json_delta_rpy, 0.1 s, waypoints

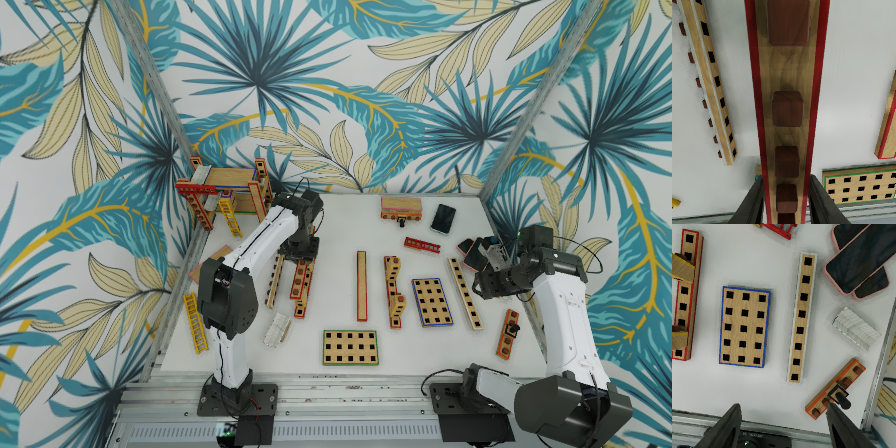R 232 -352 198, 31 5 -95, 17 -98 1, 64. L 335 149 154, 2 -1 -100, -13 -99 1, 31. Camera -114 65 896, 62 -2 -78, -1 -100 2

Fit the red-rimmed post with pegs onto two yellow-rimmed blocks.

{"right": {"position": {"x": -0.2, "y": 0.1, "z": 0.2}, "rotation": {"roll": 0.4, "pitch": 0.0, "yaw": 0.5}, "grip": 0.69}, "left": {"position": {"x": -1.6, "y": 0.7, "z": -4.4}, "rotation": {"roll": -0.1, "pitch": 0.4, "yaw": 0.2}, "grip": 0.00}}
